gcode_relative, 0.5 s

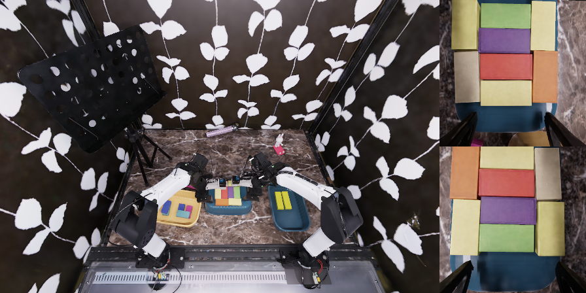R 270 -64 91, 3 47 -88, 100 0 3, 91. L 257 98 88, 0 -45 -89, -100 2 -1, 81. Camera -101 71 899, 62 -2 -78, -1 -100 2

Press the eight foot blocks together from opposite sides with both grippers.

T1 G91 G1 X-0.1 Y0.2 Z0.4 A-0.2 B0.2 C-0.1 S92.0
T2 G91 G1 X0.0 Y0.0 Z0.0 A0.0 B0.0 C0.0 S80.9
